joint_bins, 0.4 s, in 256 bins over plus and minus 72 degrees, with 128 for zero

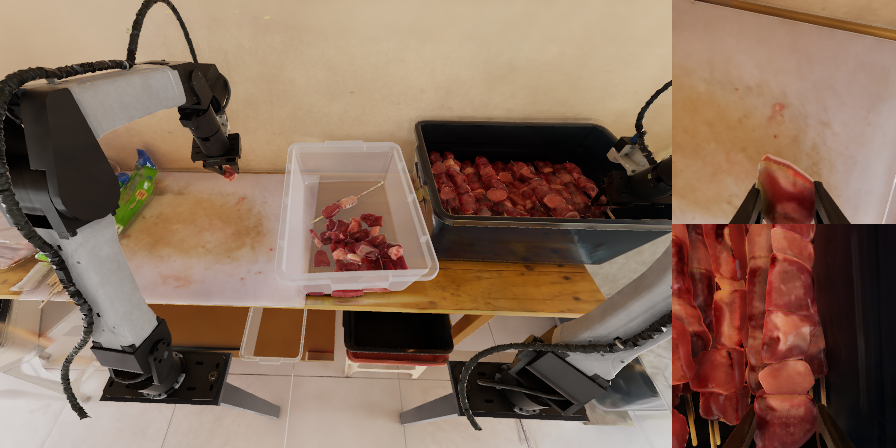R joints -42 109 89 -49 -10 -35, 348 -585 128, 38 -11 -92, -10 -99 7, 38. L joints -6 112 98 -63 -5 -16, 428 281 139, 24 5 -97, 19 -98 -1, 33. Camera -75 -7 562, 62 3 -78, 4 -100 -1

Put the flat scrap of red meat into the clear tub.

128 128 128 128 128 128 0 98 126 134 117 119 98 0
